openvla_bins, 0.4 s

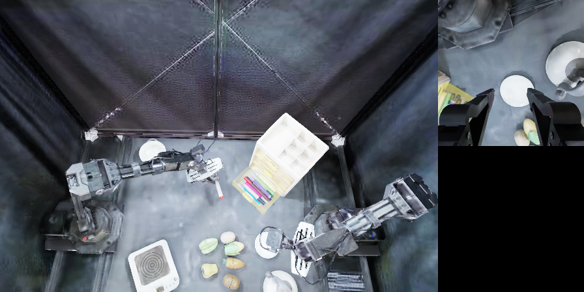R 266 342 888, 8 34 94, -28 91 -30, 42. L -12 145 1093, 41 42 81, -88 42 23, 12. Camera 1134, 3 -44 -90

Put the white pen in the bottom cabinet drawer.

128 128 128 128 128 128 172 138 130 126 130 125 122 0
